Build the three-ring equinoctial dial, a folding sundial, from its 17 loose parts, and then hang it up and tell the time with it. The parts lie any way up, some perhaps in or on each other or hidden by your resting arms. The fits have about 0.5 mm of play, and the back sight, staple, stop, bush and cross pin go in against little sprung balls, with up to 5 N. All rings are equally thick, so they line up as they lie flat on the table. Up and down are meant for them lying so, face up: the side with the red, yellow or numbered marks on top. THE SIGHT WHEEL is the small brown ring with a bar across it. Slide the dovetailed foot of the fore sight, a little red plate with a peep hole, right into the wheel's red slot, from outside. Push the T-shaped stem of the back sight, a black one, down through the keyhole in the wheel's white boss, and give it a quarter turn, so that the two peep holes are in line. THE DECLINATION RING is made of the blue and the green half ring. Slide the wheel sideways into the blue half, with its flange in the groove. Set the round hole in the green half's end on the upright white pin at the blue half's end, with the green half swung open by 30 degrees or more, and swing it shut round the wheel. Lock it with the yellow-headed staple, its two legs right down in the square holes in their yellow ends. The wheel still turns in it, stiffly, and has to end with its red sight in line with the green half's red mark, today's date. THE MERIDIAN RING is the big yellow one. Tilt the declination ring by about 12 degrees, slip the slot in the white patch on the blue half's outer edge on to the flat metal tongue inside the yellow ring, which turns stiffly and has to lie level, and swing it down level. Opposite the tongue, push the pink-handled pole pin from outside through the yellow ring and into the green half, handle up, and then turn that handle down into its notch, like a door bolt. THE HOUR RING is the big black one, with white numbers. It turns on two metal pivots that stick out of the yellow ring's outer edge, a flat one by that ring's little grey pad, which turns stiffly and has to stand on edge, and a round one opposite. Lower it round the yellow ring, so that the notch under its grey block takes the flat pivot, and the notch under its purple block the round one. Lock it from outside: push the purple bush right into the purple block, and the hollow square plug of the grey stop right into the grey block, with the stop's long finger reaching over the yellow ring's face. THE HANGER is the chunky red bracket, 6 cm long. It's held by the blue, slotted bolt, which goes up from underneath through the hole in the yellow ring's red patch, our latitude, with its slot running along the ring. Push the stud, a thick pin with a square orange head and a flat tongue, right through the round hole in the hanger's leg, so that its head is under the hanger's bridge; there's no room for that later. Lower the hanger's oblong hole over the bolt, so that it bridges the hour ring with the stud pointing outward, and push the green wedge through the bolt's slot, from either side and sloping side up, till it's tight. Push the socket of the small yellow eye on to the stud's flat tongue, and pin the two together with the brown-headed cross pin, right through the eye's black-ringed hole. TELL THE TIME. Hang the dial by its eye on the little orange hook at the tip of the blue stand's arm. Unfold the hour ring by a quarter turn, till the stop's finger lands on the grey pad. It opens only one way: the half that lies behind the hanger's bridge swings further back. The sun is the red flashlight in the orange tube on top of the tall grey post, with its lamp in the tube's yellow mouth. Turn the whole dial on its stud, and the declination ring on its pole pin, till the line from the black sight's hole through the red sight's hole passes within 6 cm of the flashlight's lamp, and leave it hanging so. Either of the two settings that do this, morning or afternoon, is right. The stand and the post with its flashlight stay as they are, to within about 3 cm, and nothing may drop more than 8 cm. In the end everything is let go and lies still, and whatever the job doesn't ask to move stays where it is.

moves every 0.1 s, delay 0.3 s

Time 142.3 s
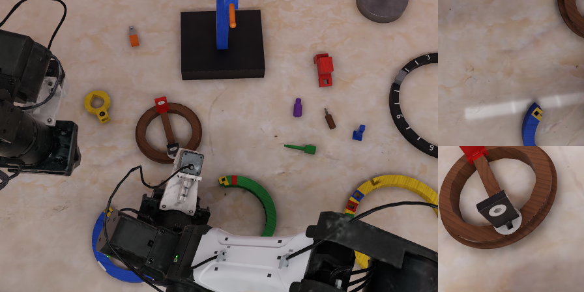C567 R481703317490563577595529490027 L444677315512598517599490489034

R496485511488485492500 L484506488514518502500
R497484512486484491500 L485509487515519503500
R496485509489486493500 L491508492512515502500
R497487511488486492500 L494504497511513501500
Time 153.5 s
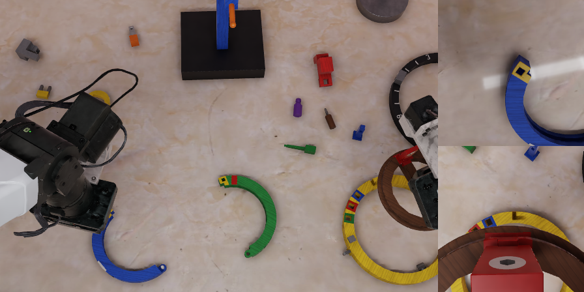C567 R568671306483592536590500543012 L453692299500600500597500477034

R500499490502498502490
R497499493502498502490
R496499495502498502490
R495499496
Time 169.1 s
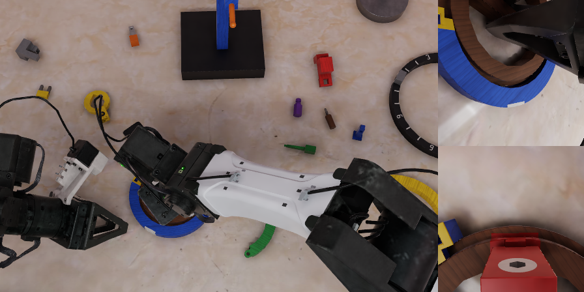C567 R479710316478594525577501564019 L463698298574567506563432463030

R502499495
R502499496
R502499496
R502499496
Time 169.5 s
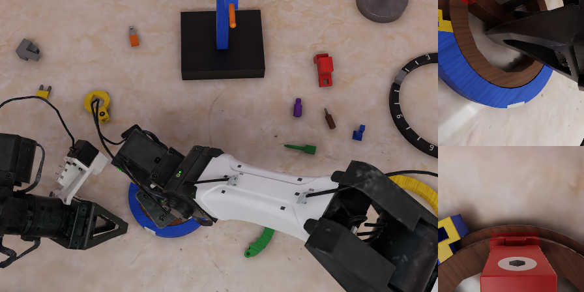C567 R479710315478594525577501563019 L463698298574567506563432463030

R502499496
R502499497
R502499498
R502499498
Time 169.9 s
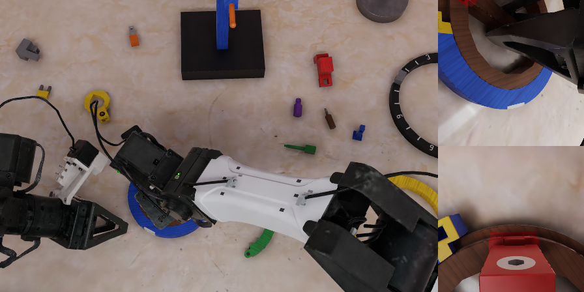C567 R479710314479594526578500563019 L463698298574567506563432463030

R501499498
hold
hold
hold
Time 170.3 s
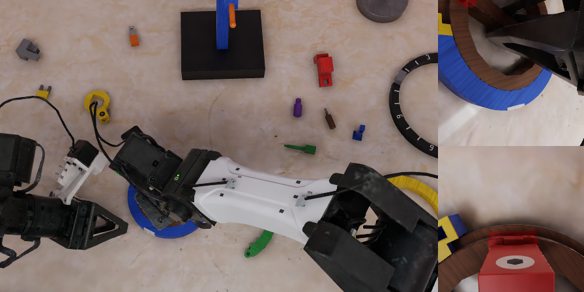C567 R479710314479594527578500562019 L463698298574567506563432463030

R503495498499500500508
R505490498499500499508
R506483495499500499505
R505476495
R504465494
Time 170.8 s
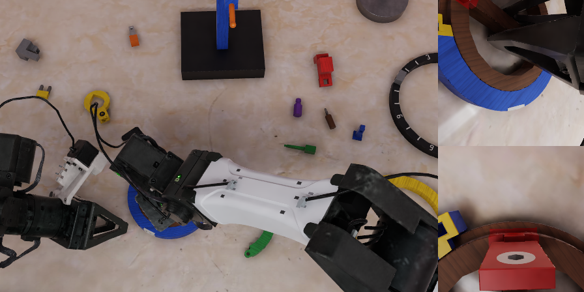C567 R479710313479594526578500562024 L463698298574567506563432463030

R504458494502500503500
R504459495502501503500
R503463497502501503500
R501477500
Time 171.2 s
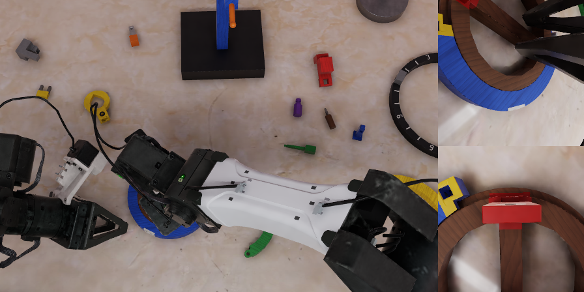C567 R482704310482595524578499563026 L463698298574567506564432463030

R499486503
R496490505
R495490506502501502500
R493490507502501503500
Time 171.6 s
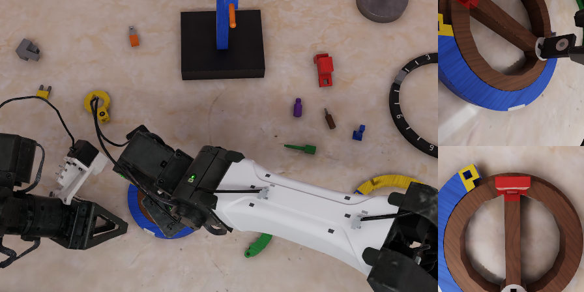C567 R484696307481595524578500563026 L463698298574567506564432463030

R493489507502501503500
R493490507502501503500
R495494506502500502500
R499498504
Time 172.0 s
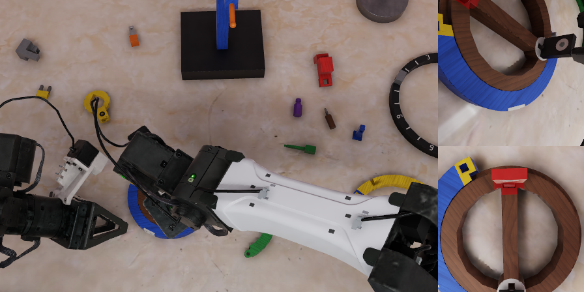C567 R484695307481595524578500563026 L463698298574567506564432463030

R500499503
R500499502
hold
hold
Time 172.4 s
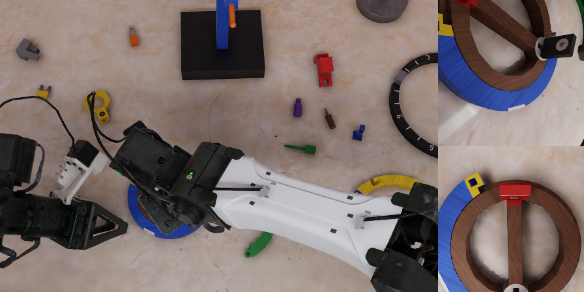C567 R483693308479595525578501563026 L463698298574567506564432463030

hold
R507498500501495498500
R515497499501490496500
R527494497502484494500
R538494494501480491500
R541496492500476489500 L511498505499499496500
R539498489499474488500 L522495511498498491500
R536503487498473488500 L536496511494499487500
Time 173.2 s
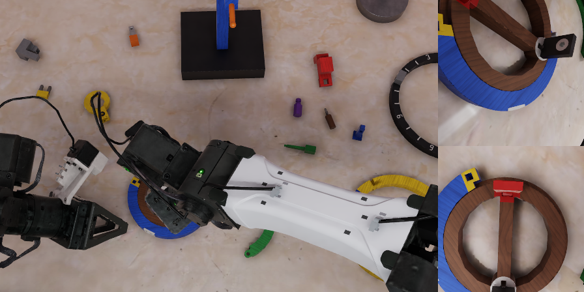C567 R487691309479594526572497569026 L463698298574567506564432463030

R534505485498473487500 L547496507491500483500
R525507487497479490500 L538496505492500485500
R524506487497479490500 L530495503494500486500
R525506487496477490500 L524497500494500488500
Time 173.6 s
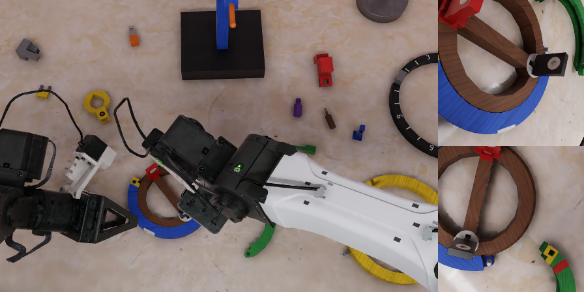C567 R497687308482595526555488583026 L468698300577563505561428465030

R528506486496475489500 L518499497494501491500
R529505485495473489500 L512501493495501494500
R528506484495472489500 L507501493496501496500
R527507483495472489500 L505502491496502497500
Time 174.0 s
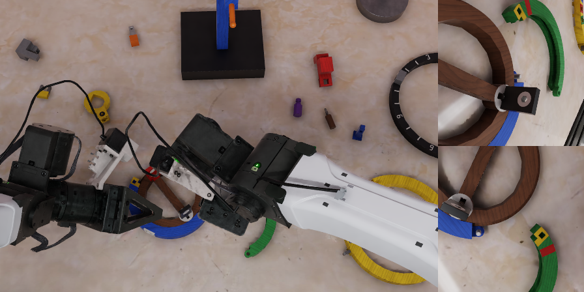C567 R502686307484596524539484591026 L476698302583556504554422469030

R525508482494471490500 L504503490496502497500
R524508482494471490500 L504503489496503497500
R523508483493471490500 L503504491497502498500
R522509482493471490500 L502503494
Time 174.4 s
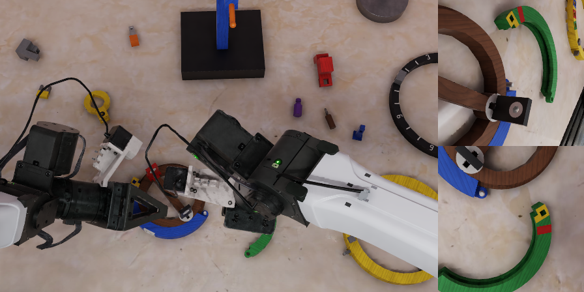C567 R509685305488597521511480597026 L478697303585553503552420471030

R521509482493471491500 L501501497
R521510481492471491500
R519510481492472491500
R518510482491472491500
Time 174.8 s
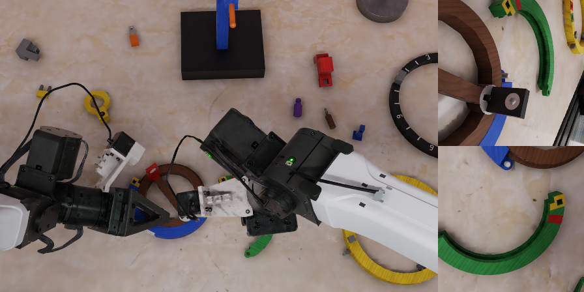C567 R514685304490598518483481597026 L479698301586551500549418472030

R516511481491472492500
R516512481490472492500
R512513480490471492500
R510514479490471492500
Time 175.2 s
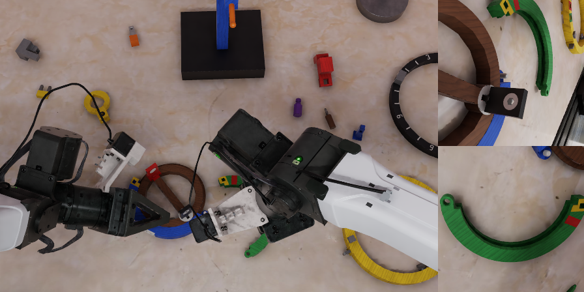C567 R517686302493599514458484589026 L479698301586551500549418472030

R506515480490474493500
R504517480490477493500
R503518481489481493500
R502518481489484493500
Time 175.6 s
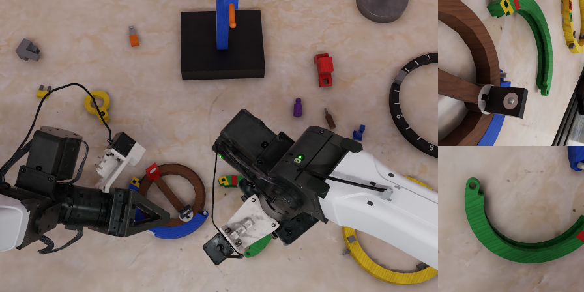C567 R519686301495599511435488575026 L479698301586551500549418472030

R502516483490486494500
R502513484491490495500
R503510486492494496500
R503509487492496496500
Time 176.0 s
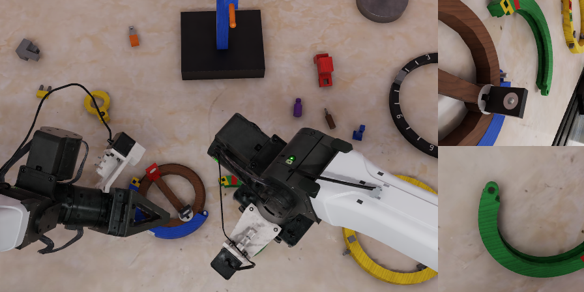C567 R518688299497600508423492563026 L479698301586551500549418472030

R504509487492498496500
R504509487492498496500
R504508488493499496500
R503505492495499498500
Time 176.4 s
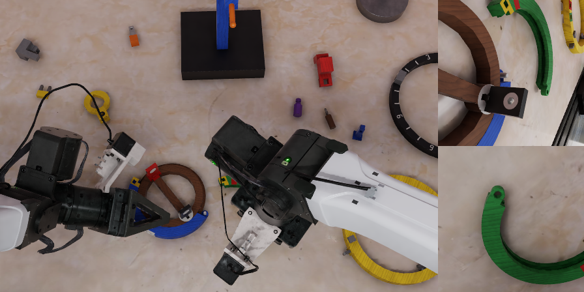C567 R518689298497600507420494559026 L479698301586551500549418472030

R502502495497500499500
R501501498
hold
hold
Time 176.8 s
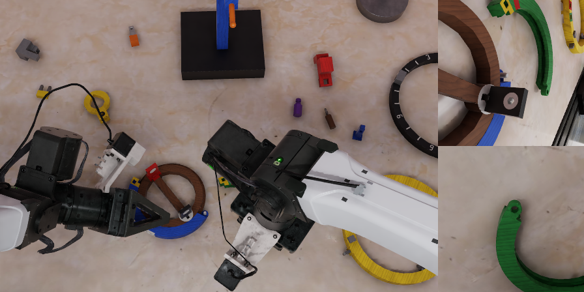C567 R519691296500600501419499558026 L479698301586551500549418472030

hold
R499509502
R498517503501500500500
R499526503
R500531502
R499529502
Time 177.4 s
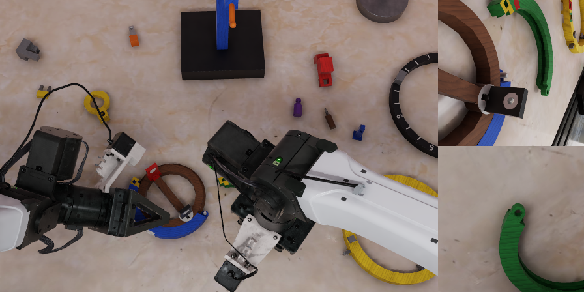C567 R519692295500600500419500558026 L479698301586551500549418472030

R497526504503500502500
R496517505503500502500
R496514504503500502500
R497512504
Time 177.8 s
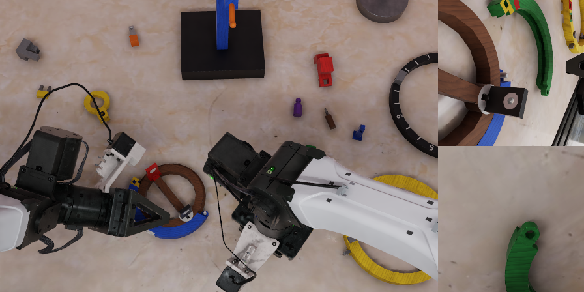C567 R520700294502600498419503558026 L479698301586551500549418472030

R499514502
R500514502
R500511502
R499510502
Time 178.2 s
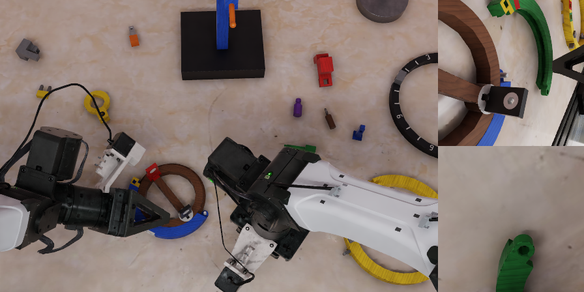C567 R519704295500600499419501558026 L479698301586551500549418472030

R500510502
R501509501
R502510500
R501511500501500499500
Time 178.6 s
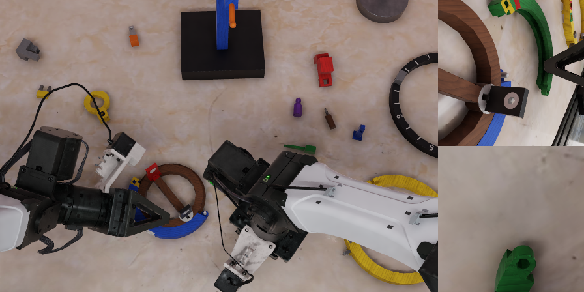C567 R519707295500600500419500558026 L479698301586551500549418472030

R501510501
R501508501
R501504501
R501503501
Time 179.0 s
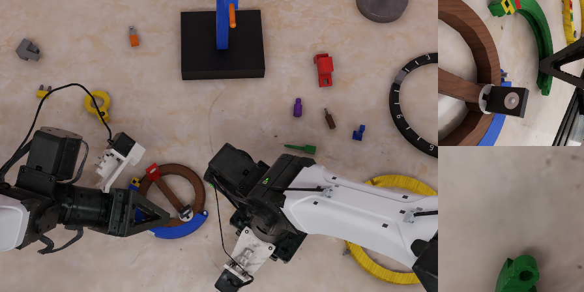C567 R519708295500600500419500558026 L479698301586551500549418472030

R501503501
R501502501
R501501501
hold
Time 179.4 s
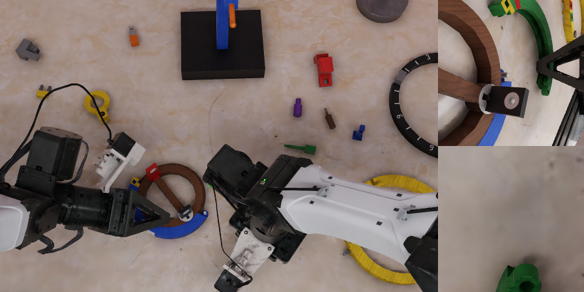C567 R519710295501600499419501558026 L479698301586551500549418472030

hold
hold
hold
hold
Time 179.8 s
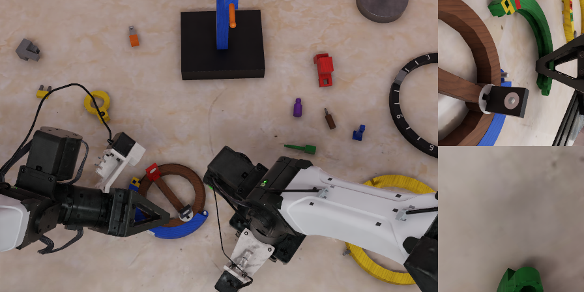C567 R519710295501600500418501558026 L479698301586551500549418472030

R500500500500500500482
R500500500500500500482
R501500500500500500490
R500500500500500500491
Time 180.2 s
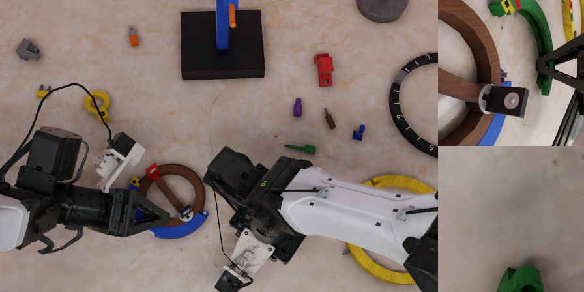C567 R519710295501600501418501558022 L479698301586551500549418472030

R500500500500500500491
hold
R502495499
R503489498499500499490
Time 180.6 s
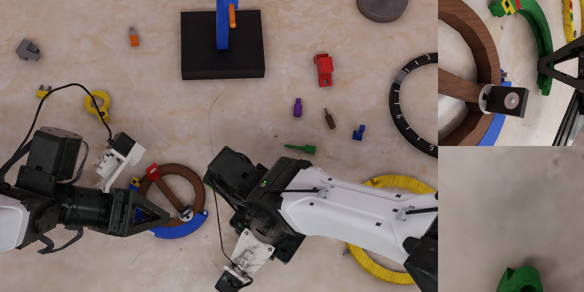C567 R519710295501600501418501558017 L479698301586551500549418472030

R502480499
R501470500499499500490
R490469509500498501490
R481472518500496502490
R473480525500495501490
R472491527498494499490
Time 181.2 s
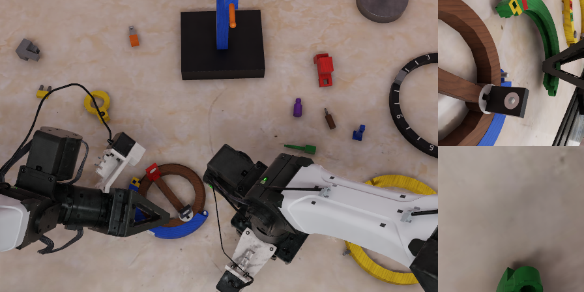C567 R519707295503600499418503558017 L479698301586551500549418472030

R475498526497494498490
R478498524498495499490
R480496521499495500490
R483496518499496500490
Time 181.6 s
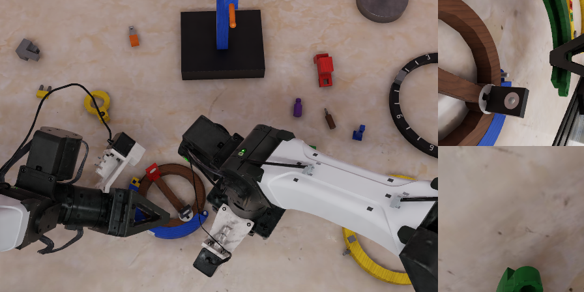C567 R509701304500600502416499554017 L479698301586551500549418472030

R487497515499497500490
R493503510
R498507506
R499509504
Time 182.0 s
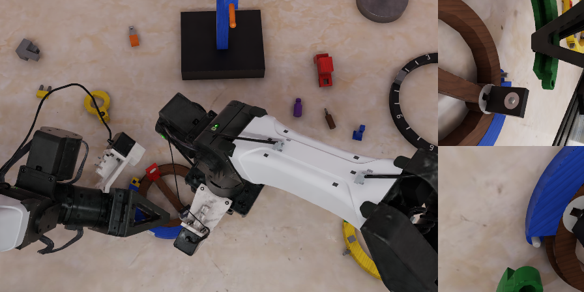C567 R502701311499600502414498550017 L479698301586551500549418472030

R499510505
R498510505
R498508505
R499509504499499500490
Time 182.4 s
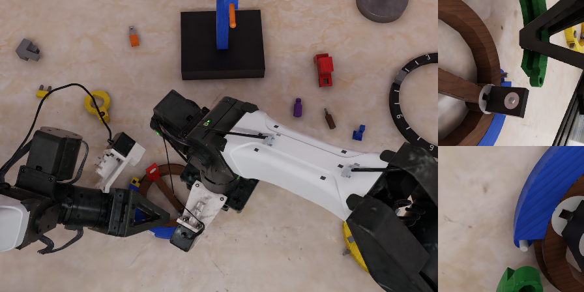C567 R501703312500600501413499550017 L479698301586551500549418472030

R501511503
R502510502
R501507502
R501505503
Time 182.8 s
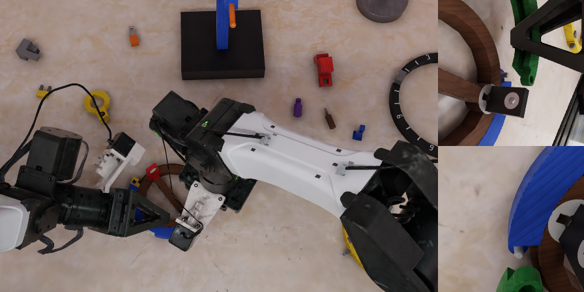C567 R500704312500600502413499549017 L479698301586551500549418472030

R501504503
R501504503
R501504503
R501503502
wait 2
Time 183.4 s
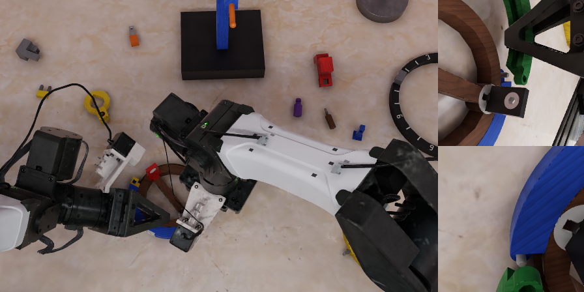C567 R500706312500600501413500549017 L479698301586551500549418472030

R498499500
R498499500
hold
R499501500
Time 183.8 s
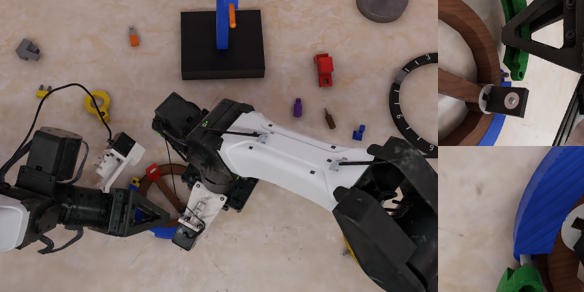C567 R501707313501600501413501549017 L479698301586551500549418472030

R499503501
R499504501
R500505501
R501504500
R501503500
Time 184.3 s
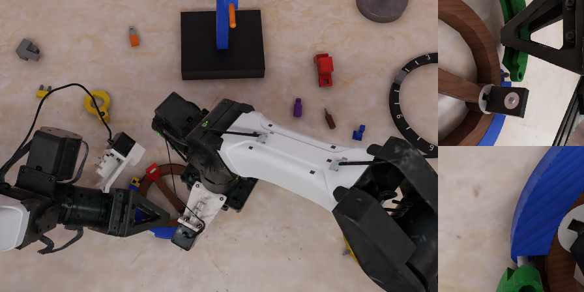C567 R501707313500600500413500549017 L479698301586551500549418472030

R501503499
R502504499
R502506499
R502507499
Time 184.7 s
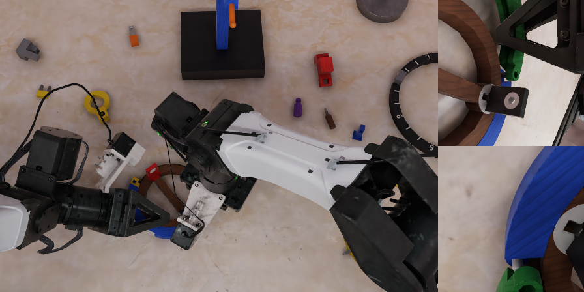C567 R500708313500600501413499549017 L479698301586551500549418472030

R502509498
R503511498
R503511498
R503511498
R503511498
R503511498
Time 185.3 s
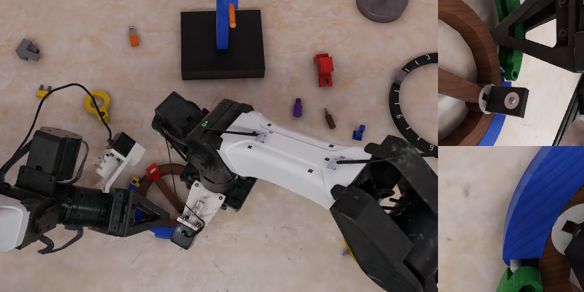C567 R500708313499600501413499549017 L479698301586551500549418472030

R503511498
R503511498
R503511498
R503511498
R503511498
R503511498
R503511498
R503511498
R503511498
R503508498
R504505498500501498490
R504502498
R504499498
R504496498
R504494498
R504494498
R503494498
R503494499
R502494499
R502494500
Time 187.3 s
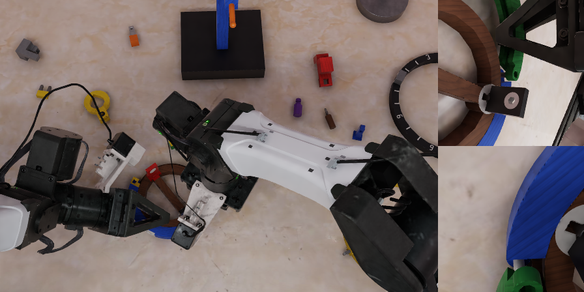C567 R500708313499600500413499549017 L479698301586551500549418472030

R502494500
R501494500
R500494501
R499495502
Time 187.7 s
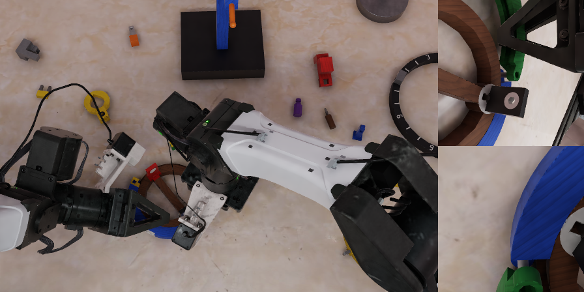C567 R501708313500600499413500549017 L479698301586551500549418472030

R499496502
R499496501
R499497501
R499497501
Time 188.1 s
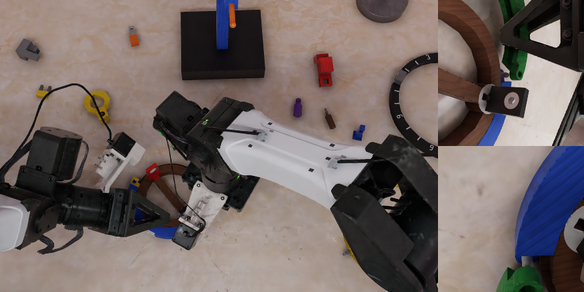C567 R501707313501600499413501549017 L479698301586551500549418472030

R499497501
R499497501
R499497500
R499498500
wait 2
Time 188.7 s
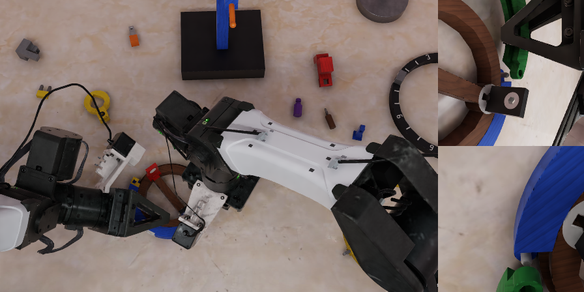C567 R501707313501600500413501550017 L479698301586551500549418472030

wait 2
R499503499
R499505497
R499505497
R499505498
R499505497
R499505497
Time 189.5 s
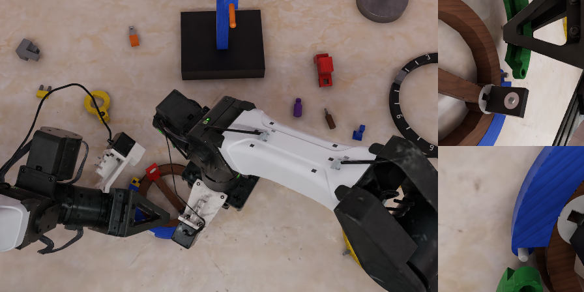C567 R501706313501600500413500550017 L479698301586551500549418472030

R499505497
R499505498
R500505498
R501504498
R502504498
R501503499
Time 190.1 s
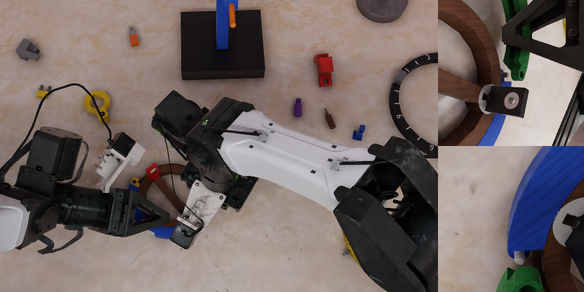C567 R501706313500600501413500550017 L479698301586551500549418472030

R500502499
hold
hold
hold
